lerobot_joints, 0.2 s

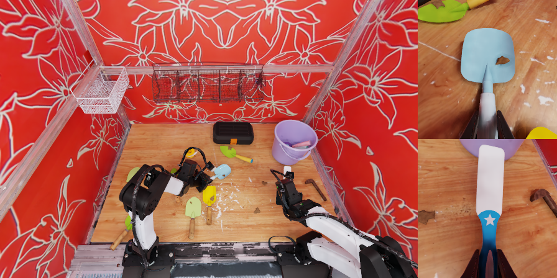R joints 21 58 18 -16 32 21, 240 -302 58, 63 -31 -71, -24 -95 20, 22. L joints -27 108 40 23 24 21, 335 61 18, 41 -65 -64, -84 -54 2, 20. Camera -129 63 894, 64 0 -77, -1 -100 0
{"right_j1.pos": 21.1, "right_j2.pos": 58.3, "right_j3.pos": 17.8, "right_j4.pos": -16.4, "right_j5.pos": 31.6, "right_j6.pos": 21.3, "right_grip.pos": 24, "left_j1.pos": -27.2, "left_j2.pos": 108.0, "left_j3.pos": 40.0, "left_j4.pos": 22.6, "left_j5.pos": 23.5, "left_j6.pos": 20.6, "left_grip.pos": 22}

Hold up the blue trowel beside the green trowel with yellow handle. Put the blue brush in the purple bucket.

{"right_j1.pos": 20.9, "right_j2.pos": 53.4, "right_j3.pos": 23.0, "right_j4.pos": -27.1, "right_j5.pos": 26.9, "right_j6.pos": 11.0, "right_grip.pos": 0, "left_j1.pos": -26.4, "left_j2.pos": 100.9, "left_j3.pos": 44.3, "left_j4.pos": 10.1, "left_j5.pos": 25.6, "left_j6.pos": 23.4, "left_grip.pos": 0}
